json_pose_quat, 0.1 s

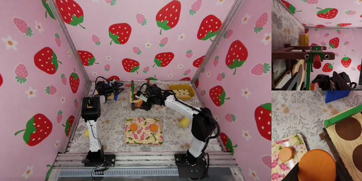R 347 15 162, 23 58 -78, 91 -41 -4, 59. L 527 178 170, 33 -95 0, 1 0 100, 62. Camera -116 63 893, 64 0 -77, -1 -100 0
{"right": {"position": [0.347, 0.015, 0.162], "rotation": [0.195, -0.795, -0.507, -0.269], "gripper": 0.059}, "left": {"position": [0.527, 0.178, 0.170], "rotation": [0.697, 0.698, 0.122, 0.111], "gripper": 0.062}}

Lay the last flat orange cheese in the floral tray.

{"right": {"position": [0.320, 0.017, 0.170], "rotation": [0.174, -0.807, -0.480, -0.297], "gripper": 0.045}}
